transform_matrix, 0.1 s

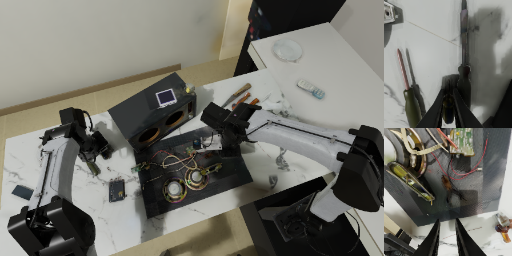R 307 -152 68, -1 0 -100, 93 -37 -1, 29. L 521 277 13, 17 2 -99, 30 -95 4, 19. Camera 171 40 720, 37 -17 -91, -41 -91 0
right matrix: 0.369 0.929 -0.010 0.307 0.929 -0.370 -0.002 -0.152 -0.005 -0.008 -1.000 0.068; gripper: 0.029
left matrix: 0.938 0.305 0.166 0.521 0.307 -0.952 0.016 0.277 0.163 0.036 -0.986 0.013; gripper: 0.019

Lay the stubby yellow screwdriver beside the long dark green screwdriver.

right matrix: 0.369 0.929 -0.009 0.307 0.929 -0.369 -0.003 -0.152 -0.006 -0.007 -1.000 0.068; gripper: 0.028
left matrix: 0.933 0.328 0.146 0.515 0.323 -0.945 0.059 0.293 0.157 -0.008 -0.988 0.013; gripper: 0.000
